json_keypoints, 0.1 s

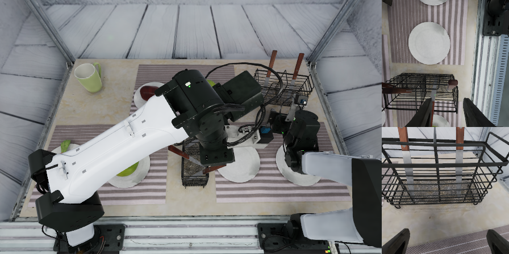R 391 -343 87, 88 -20 -43, -22 -98 2, 92. L 178 -73 246, 1 -29 -96, -100 -3 0, 41. Camera 1 4 712, 47 -1 -88, -1 -100 0
{"right": {"points": [284.9, -319.0, 137.5, 402.9, -288.4, 85.5, 378.7, -398.2, 87.5]}, "left": {"points": [177.6, -37.5, 360.6, 148.1, -73.6, 245.9, 208.8, -71.6, 245.7]}}

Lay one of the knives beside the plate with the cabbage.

{"left": {"points": [173.4, -43.9, 359.1, 142.3, -75.4, 243.6, 202.5, -75.0, 243.0]}}
